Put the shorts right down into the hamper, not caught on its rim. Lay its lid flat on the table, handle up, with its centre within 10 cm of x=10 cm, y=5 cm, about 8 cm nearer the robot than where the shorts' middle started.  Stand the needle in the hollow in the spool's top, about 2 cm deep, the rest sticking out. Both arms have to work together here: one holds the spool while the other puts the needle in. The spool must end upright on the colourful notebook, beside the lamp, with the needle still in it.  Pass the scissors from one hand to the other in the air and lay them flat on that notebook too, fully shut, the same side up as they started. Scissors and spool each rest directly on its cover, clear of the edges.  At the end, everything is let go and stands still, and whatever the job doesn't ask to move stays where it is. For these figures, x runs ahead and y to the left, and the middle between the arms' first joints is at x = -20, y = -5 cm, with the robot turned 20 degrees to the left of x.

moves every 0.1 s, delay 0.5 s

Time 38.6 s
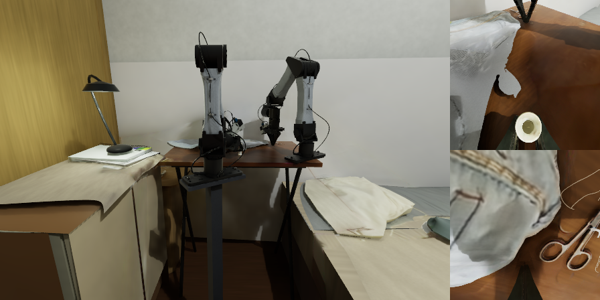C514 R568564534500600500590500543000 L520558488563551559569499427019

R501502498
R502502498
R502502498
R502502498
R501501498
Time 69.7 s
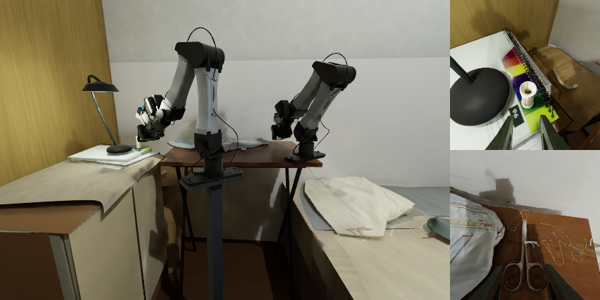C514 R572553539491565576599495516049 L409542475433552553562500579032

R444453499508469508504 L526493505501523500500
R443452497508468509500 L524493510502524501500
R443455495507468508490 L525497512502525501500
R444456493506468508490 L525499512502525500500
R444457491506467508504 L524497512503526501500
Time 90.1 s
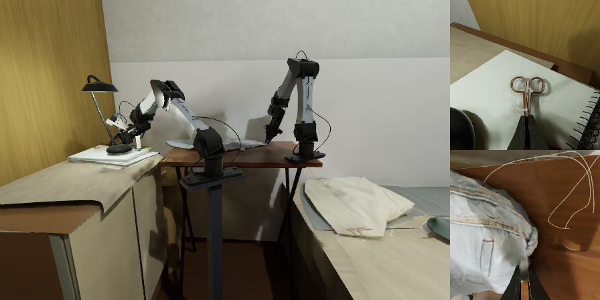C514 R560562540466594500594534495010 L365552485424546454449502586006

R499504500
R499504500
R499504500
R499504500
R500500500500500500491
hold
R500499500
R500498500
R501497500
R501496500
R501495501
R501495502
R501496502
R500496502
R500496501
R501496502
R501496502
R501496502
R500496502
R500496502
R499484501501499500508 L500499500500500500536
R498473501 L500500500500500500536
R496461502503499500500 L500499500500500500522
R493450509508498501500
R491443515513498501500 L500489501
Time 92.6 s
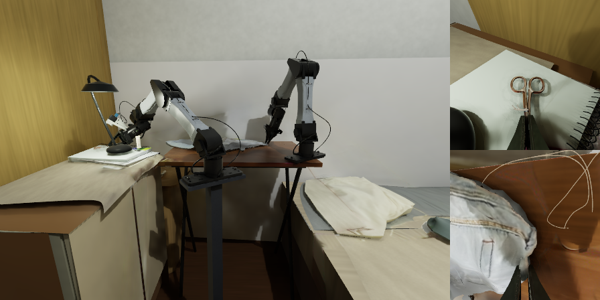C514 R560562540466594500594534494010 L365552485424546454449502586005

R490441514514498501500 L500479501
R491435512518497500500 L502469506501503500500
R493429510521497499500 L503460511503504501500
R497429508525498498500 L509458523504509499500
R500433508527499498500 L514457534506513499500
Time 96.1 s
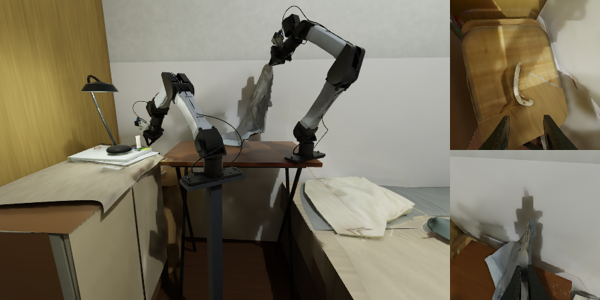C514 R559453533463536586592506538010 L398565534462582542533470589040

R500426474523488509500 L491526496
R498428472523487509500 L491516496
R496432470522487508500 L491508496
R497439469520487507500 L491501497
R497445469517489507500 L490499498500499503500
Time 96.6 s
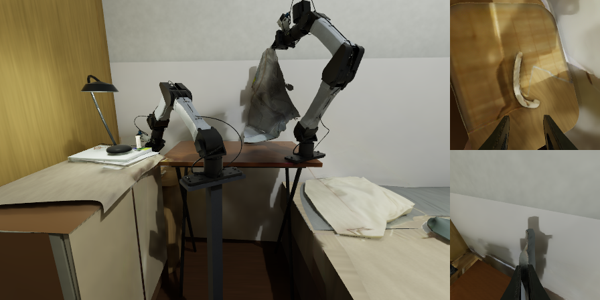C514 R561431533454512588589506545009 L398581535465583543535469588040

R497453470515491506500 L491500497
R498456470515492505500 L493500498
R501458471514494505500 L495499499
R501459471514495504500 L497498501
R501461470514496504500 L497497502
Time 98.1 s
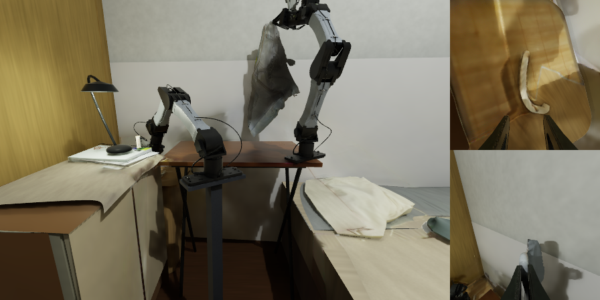C514 R559409531439487578579505562009 L396585534464583542535470589040

R501486483506500501500
R502493491504501500500
R502498498
R501501502
R501501502
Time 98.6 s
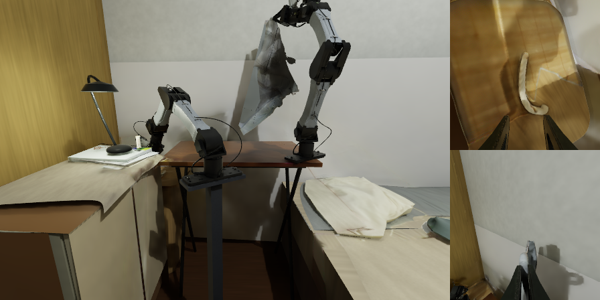C514 R560403527438481576577501563009 L396584534463583543535470589040

R501502503
R500501503
R500502503
R501501504
R501502504
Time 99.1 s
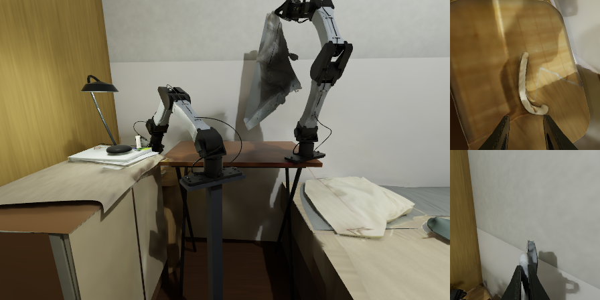C514 R560401523438478575577499563009 L396584534463583543535470589040

R501501503
R500501503
R500501502
hold
hold
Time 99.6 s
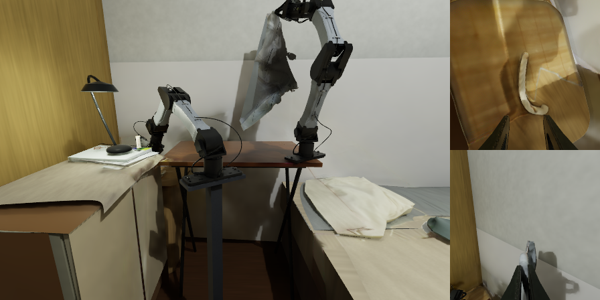C514 R560401523438478576578499563009 L396584534463583543535470589040

hold
hold
hold
hold
hold
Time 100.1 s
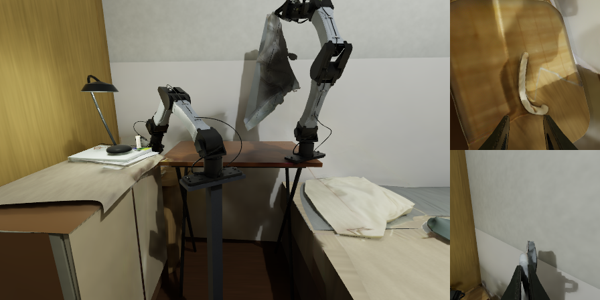C514 R560401524439478576578500562009 L396584534463583543535470589040

hold
hold
hold
hold
hold
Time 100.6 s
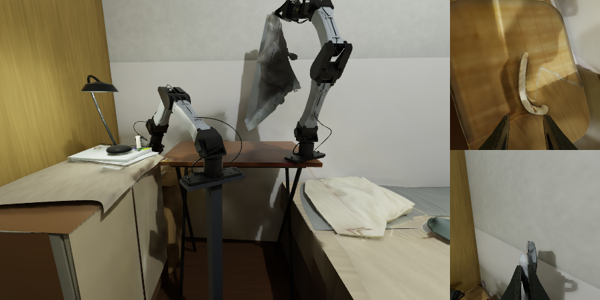C514 R560401525439479577578499562009 L396584534463583543535470589040

hold
hold
hold
hold
hold
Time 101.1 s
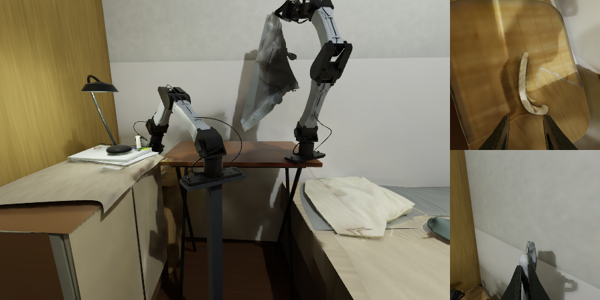C514 R560401525439479577578500562009 L396584534464583543535470589040

hold
hold
hold
hold
hold
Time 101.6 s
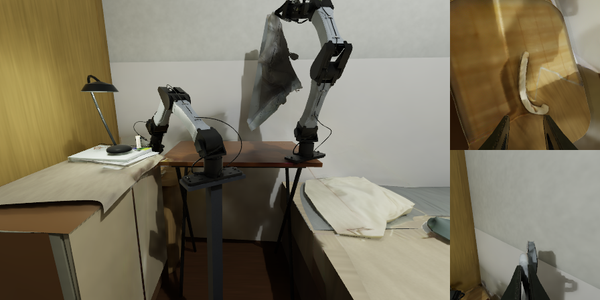C514 R560401525439479577578500562009 L396584534464583543535470589040

hold
hold
hold
hold
hold
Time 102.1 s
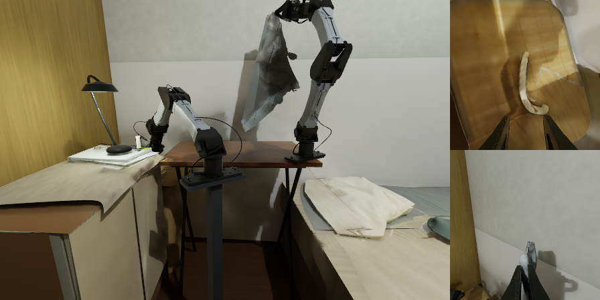C514 R560401524439479577578500562009 L396584534464583543535470589040

hold
hold
hold
hold
hold
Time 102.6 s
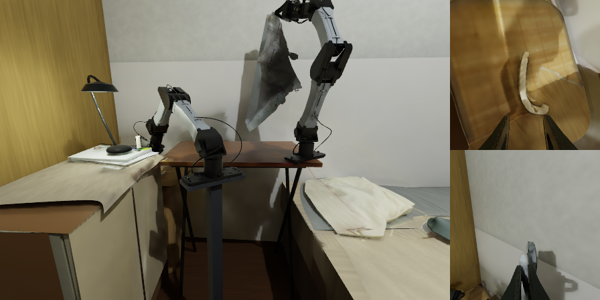C514 R560401524439479577578500562009 L396584534464583543535470589040

hold
hold
hold
hold
hold
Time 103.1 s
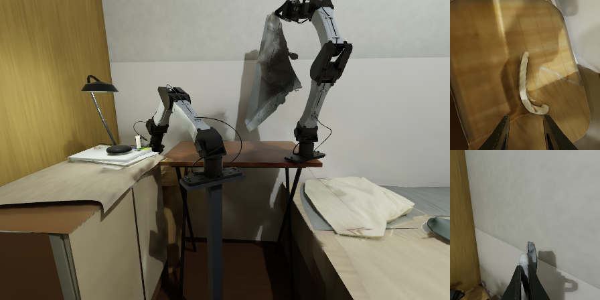C514 R560401524439479576578499562009 L396584534464583543535470589040

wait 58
L495509505
L490518510501501501500
L485530516502501503500
L483546516500502502500
L490545507497502500500
L492543504497502500500
L490536505
L488536508
L491539504
L495537499497501499500
L496534496497501499500
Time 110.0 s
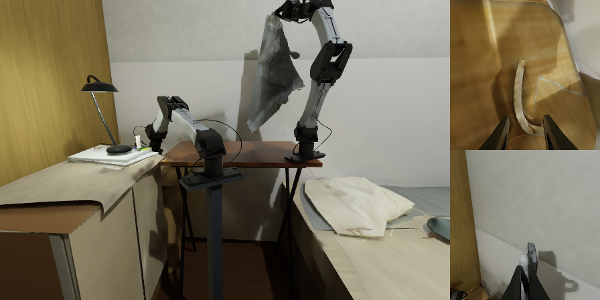C514 R560401524439479576578499562009 L392593540462581545537469588040

L496529497
L496523497
L497524495
L498525494
L498526494
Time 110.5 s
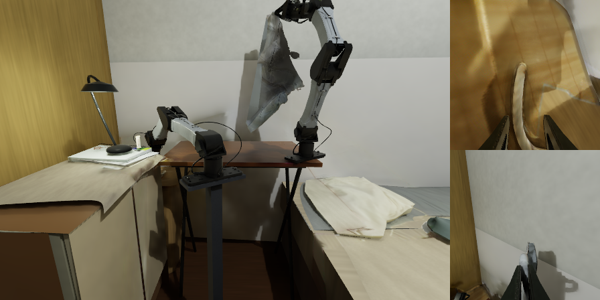C514 R560401524439479576578499562009 L389602544461580546537468587040

L499527493
L499527493
L498526494
L498523495
L498520495
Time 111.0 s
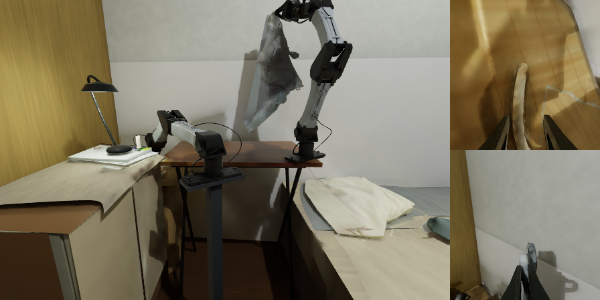C514 R560401524439479576578499562009 L388605545461580546538468587040

L498517494
L497516495
L498516495
L497516495
L499515494
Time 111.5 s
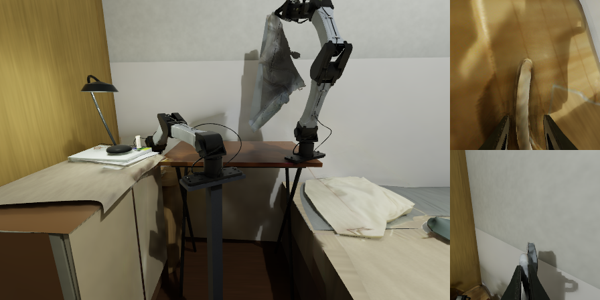C514 R560401524439479576578499562009 L389608544461580546537468587040

L500512495
L501512495
L501511495
L502511494
L502511494
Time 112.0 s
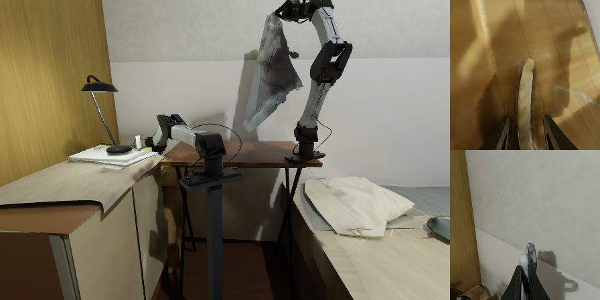C514 R560401524439479576578499562009 L388609544461580546538469587040

L503511494
L503511494
L503511494498500499460
L503511494498500499460
L504508496498500499485
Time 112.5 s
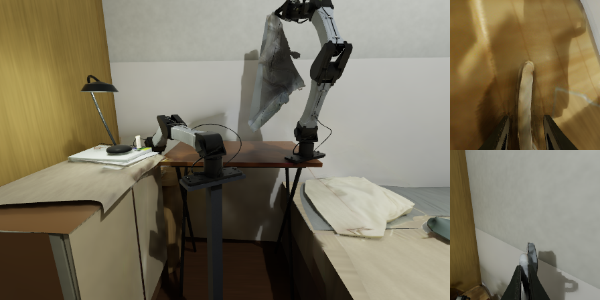C514 R560401524439479576578499562009 L387609545461579547539468587040

L504508497498500499488
L504508497498500499488
L504508497499500499488
L504508497
L504508497
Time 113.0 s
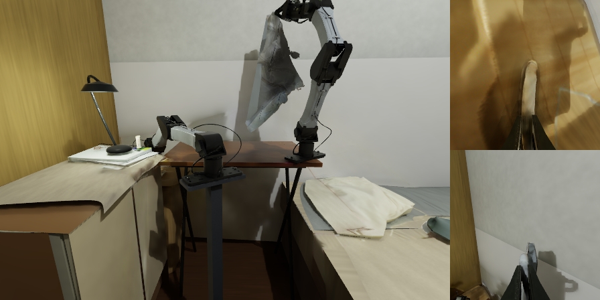C514 R560401524439479576578499562009 L387610544461579546539469587013

L504508497
L504508497
L504508497
L504508497
L504508497
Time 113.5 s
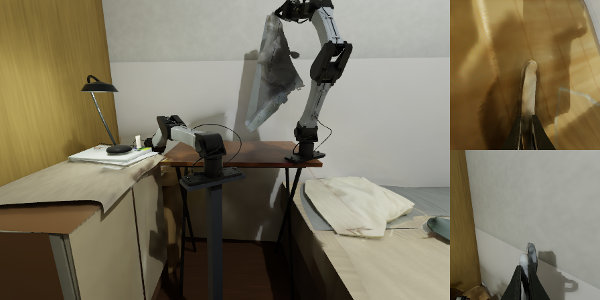C514 R560401524439479576578499562009 L387610544460579546539469587013

L504509497
L504508497
L504508497
L504508497
L504508497
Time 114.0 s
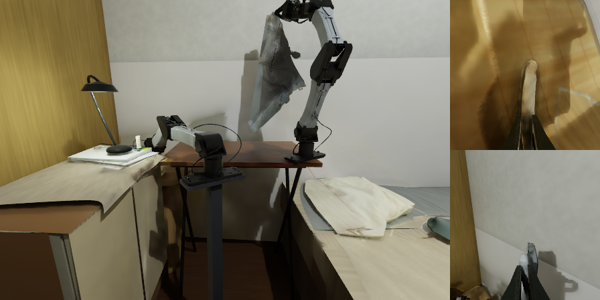C514 R560401524439479576578499562009 L387610544460579546539469587013

L504508497
L504508497
L504508497
L504508497
L504508497
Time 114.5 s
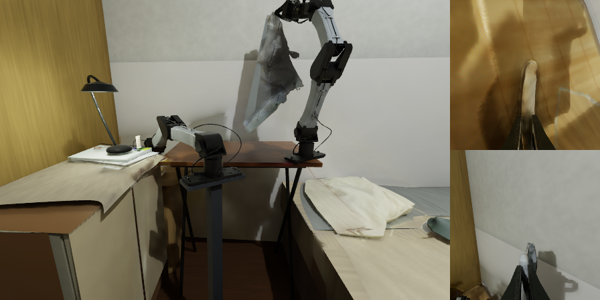C514 R560401524439479576578499562009 L387610544460579546539469587013

L504508497
L504508497
L504508497
L504508497
L504508497
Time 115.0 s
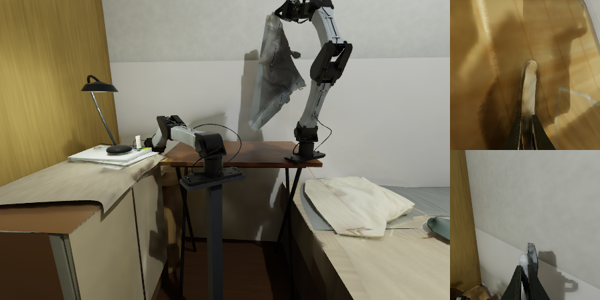C514 R560401524439479576578499562009 L387610544460579546539469587013

L504508497
L504508497
L504508497
L504508497
L504508497
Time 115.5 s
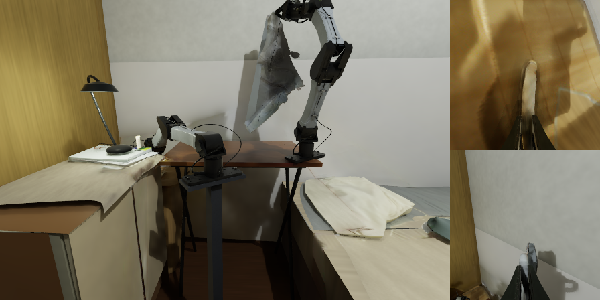C514 R560401524439479576578499562009 L387610544460579546539469587013

L504509497
L504508497
L504508497
L504508497
L504508497
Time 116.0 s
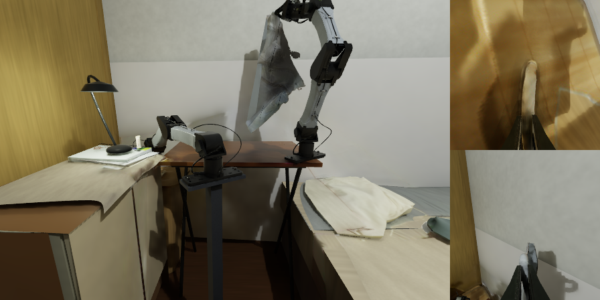C514 R560401524439479576578499562009 L387610544460579546539469587013

L504508497
L504508497
L504508497
L504508497
L504508497
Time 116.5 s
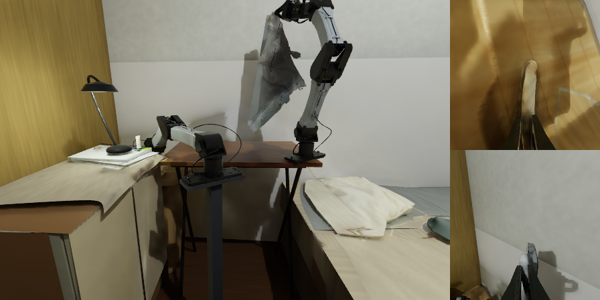C514 R560401524439479576578499562009 L387610544460579546539469587013

L504508497
L504508497
L504508497
L504508497
L504508497
L504508497
L504508497
L504508497
L504508497
L504508497
L504508497
L504508497
L504508497
L504508497
L504508497
L504508497
L504508497
L504508497
L504508497
L504508497
L504508497
L504508497
L504508497
L504508497
L504508497
L504508497
L504508497
L504508497
L504509497
L504508497
L504508497
L504508497
L504508497
L504508497
L504508497
L504508497
L504508497
L504508497
L504508497
L504508497
L504508497
L504508497
L504508497
L504508497
L502498497497498500490
L500487498496497502490
L498476499495496504490
L495464500495495507490
L490452501496495508490
L484440502498495510490
L476424506503496511490
L477425511504497512490
L479428515505498511490
L479430517506499511490
L479430517507499511490
L479430518507499511490
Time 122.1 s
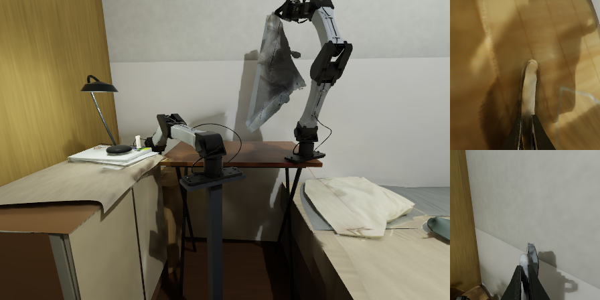C514 R560401524439479576578499562009 L388609540460582540536475590013

L480431517507499511490
L480432518507499511490
L475420520511499510490
L478427520512499508490
L477423519516501506490
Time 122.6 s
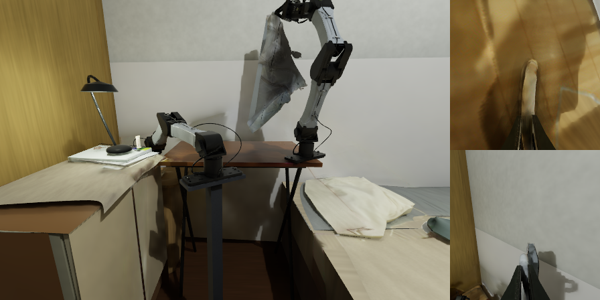C514 R560401524439479576578499562009 L388609539460583538536476590013

L476423517518502504490
L478422517522503502490
L480419518525505500490
L487418520527506498490
L493417522528507496490
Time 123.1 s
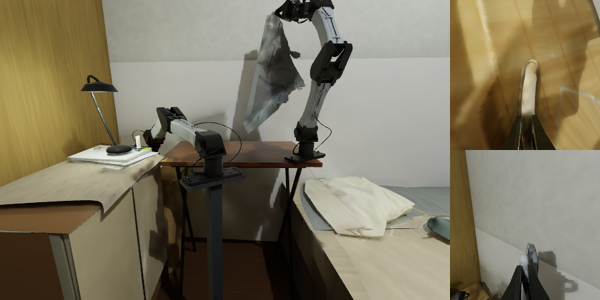C514 R560401524439479576578499562009 L382595541453578540538477590013

L500416523527508494490
L504415524527509493490
L506430521522508494490
L507425520522508495490
L506418520524508495490
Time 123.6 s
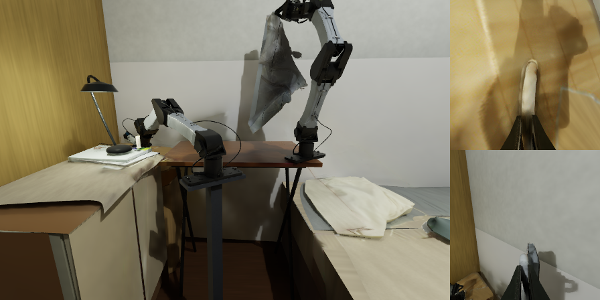C514 R560401524439479576578499562009 L373575543451567556539460583013

L505423518521507497490
L503430516518506499490
L503429515518506500490
L504425515519506500490
L504428515517506500490
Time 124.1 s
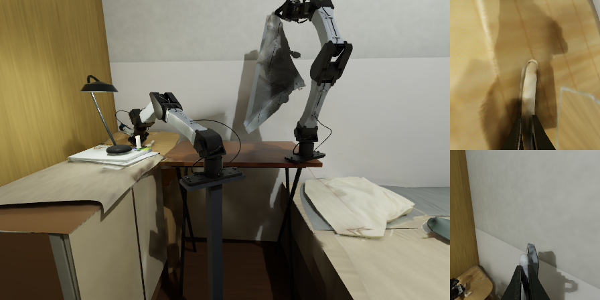C514 R560401524439479576578499562009 L373563547460561568538443573013

L511421513518506500490
L510426512516505501490
L518423509516506500490
L531436505511506500490
L544451501506506500490
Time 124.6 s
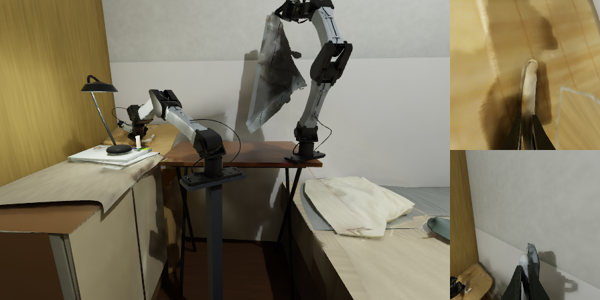C514 R560401524439479576578499562009 L374556548463557574535435567013

L550461499503505500490
L541466506504505501490
L542468507503505502490
L543470502502504502490
L547471497500503502490
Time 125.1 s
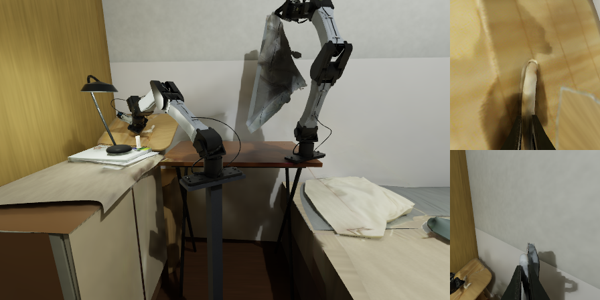C514 R560401524439479576578499562009 L378543546463552577535431563013

L535467502503503503490
L536466503503503504490
L539470500501502504490
L546474497499502503490
L536474501501502503490
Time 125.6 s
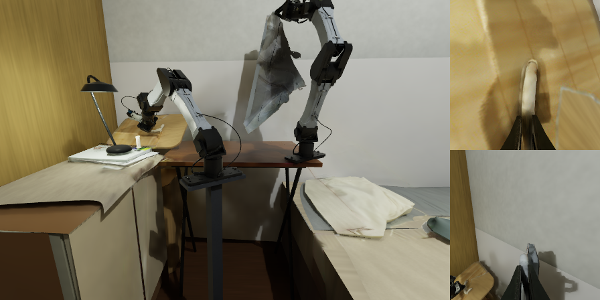C514 R560401524439479576578499562009 L394543542466559573535436568013

L537475501501502502490
L538478498500502502490
L544480494499501501490
L535479499
L536479500501501501490
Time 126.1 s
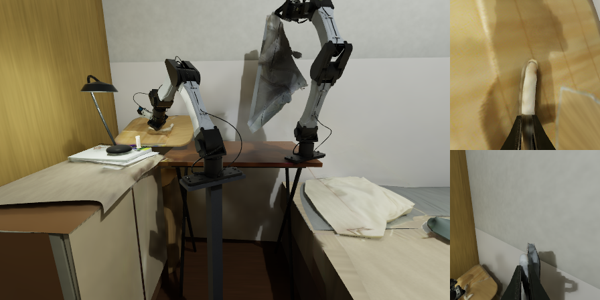C514 R560401524439479576578499562009 L409540539465563569538442572013

L538481498500500501490
L544484494498499500490
L535483498
L534483498502499500490
L536485495501498500490
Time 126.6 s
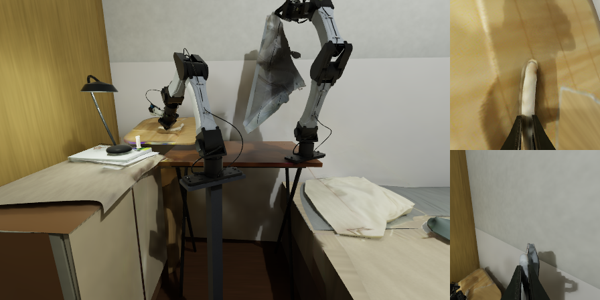C514 R560401524439479576578499562009 L422539536465567565541448575013

L540488490499498500490
L533487496
L533488495501499500490
L534491491501498500490
L539494486499497500490
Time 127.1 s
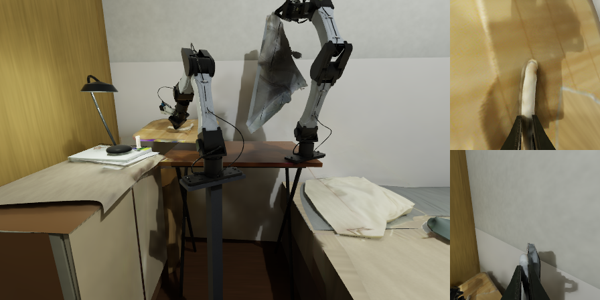C514 R560401524439479576578499562009 L436539531464572559542456579013

L532493492
L530494492502498499490
L531497488502497499490
L535500482501497499490
L529498489502498499490
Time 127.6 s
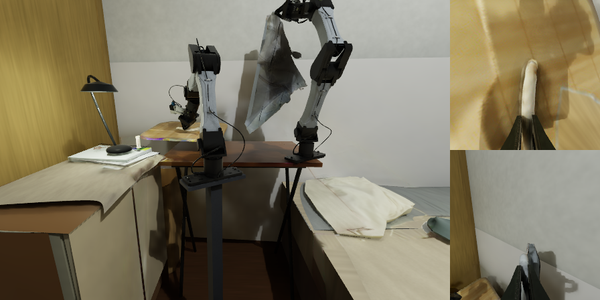C514 R560401524439479576578499562009 L450539526463576554544463582013

L528499488502497499490
L528502484502497499490
L533505479501497499490
L526503485502497499490
L525503486503497499490
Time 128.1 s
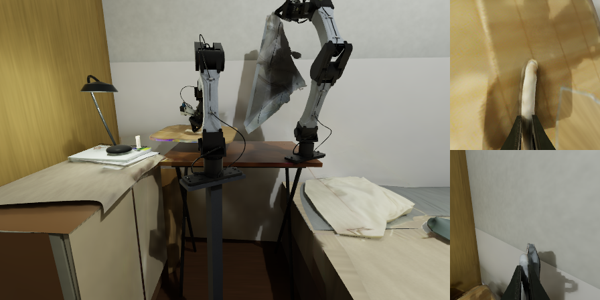C514 R560401524439479576578499562009 L464542519464578551546467583013

L526505483502497499490
L531507479502497499490
L524504486503497499490
L522506485502496499490
L521507484502496499490
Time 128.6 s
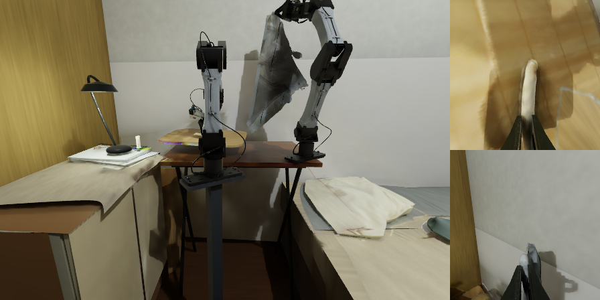C514 R560401524439479576578499562009 L474545512463579549546470583013

L521507484502496499490
L516511489502496499490
L509512494503496500490
L504510497503496500490
L502511499502496500490
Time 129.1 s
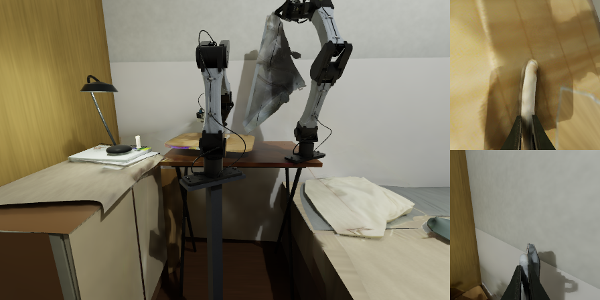C514 R560401524439479576578499562009 L485549504464580548548472583013

L501512500502497500490
L502514500
L502516499
L502516498
L502516499
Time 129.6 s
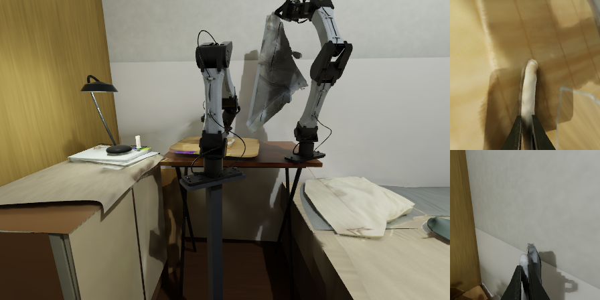C514 R560401524439479576578499562009 L489553501464580548547471583013

L502516499
L502515499
L502513498
L502511498
L502511498
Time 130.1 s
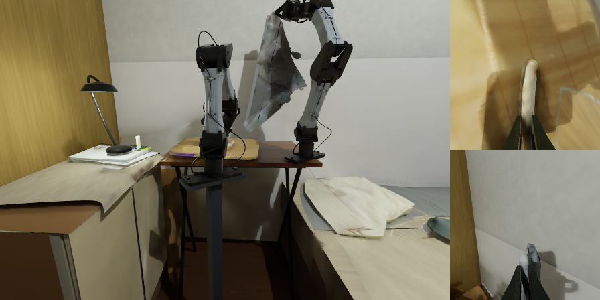C514 R560401524439479576578499562009 L489556501464579550547469583013

L502511498
L500509497
L500506497
L500504498
L500503498
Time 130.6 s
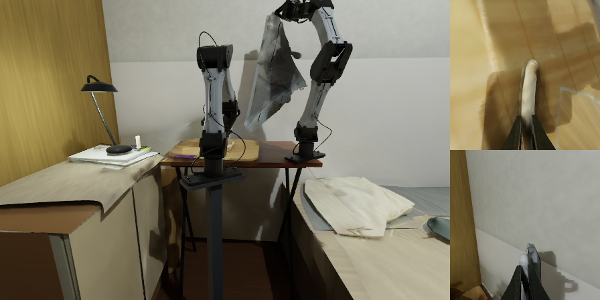C514 R560401524439479576578499562009 L489557502464579550546469583013

L501502499
hold
hold
hold
hold
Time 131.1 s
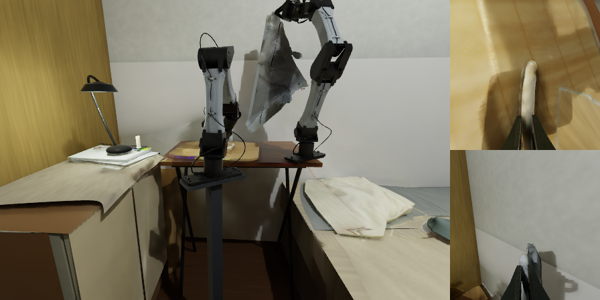C514 R560401524439479576578499562009 L489559501462578549546470584013

hold
hold
hold
hold
hold
